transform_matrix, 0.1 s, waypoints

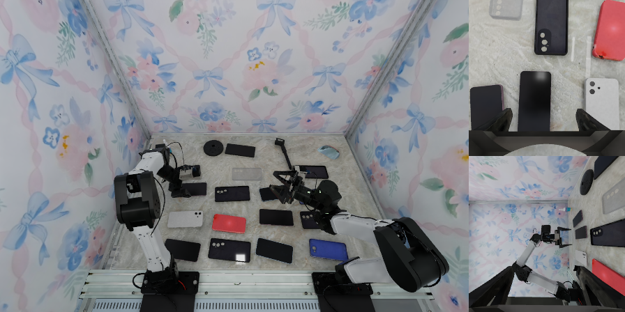R 303 -72 213, 49 87 0, 0 1 -100, 91. L 362 281 73, 5 -49 -87, -100 -7 -1, 91. Camera -117 75 885, 63 0 -78, 0 -100 0
right matrix: 0.870 -0.005 0.492 0.303 -0.492 0.007 0.870 -0.072 -0.008 -1.000 0.003 0.213; gripper: 0.091
left matrix: 0.055 -0.997 0.046 0.362 -0.871 -0.070 -0.487 0.281 0.489 -0.013 -0.872 0.073; gripper: 0.091

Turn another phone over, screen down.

right matrix: 0.872 -0.003 0.490 0.303 -0.490 0.012 0.872 -0.072 -0.008 -1.000 0.009 0.213; gripper: 0.092
left matrix: 0.042 -0.999 0.030 0.381 -0.871 -0.052 -0.489 0.324 0.490 -0.005 -0.872 0.077; gripper: 0.092
